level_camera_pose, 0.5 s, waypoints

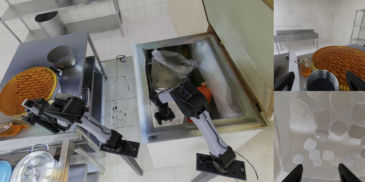R 45 991 438, 6 99 -15, 93 0 38, 64. L -687 688 427, -94 -10 34, 34 0 94, 92. Camera 1044, -12 81 57, 99 14 0
R511748360506599485593500538064 L328672357406490534534500594092

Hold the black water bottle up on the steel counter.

R512748358507598483593500536065 L328675357406493534534500594092
